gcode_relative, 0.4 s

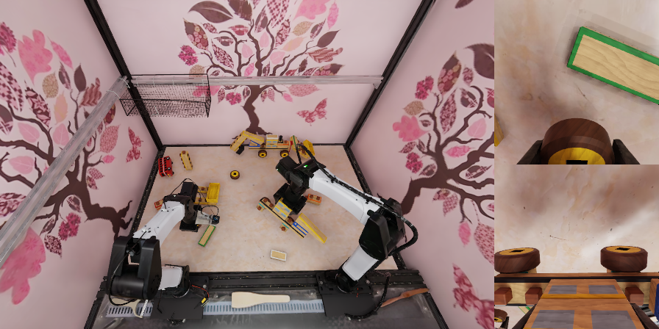R 251 -97 153, -3 19 -98, -67 -73 -12, 63. L 236 281 55, 15 0 -99, -98 11 -15, 51. Camera -123 63 887, 63 -1 -77, -2 -100 0

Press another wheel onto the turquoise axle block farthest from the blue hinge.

T1 G91 G1 X0.0 Y0.0 Z0.0 A0.0 B0.0 C0.0 S49.6
T2 G91 G1 X-0.8 Y-37.2 Z11.0 A-0.6 B-8.2 C-4.5 S37.7
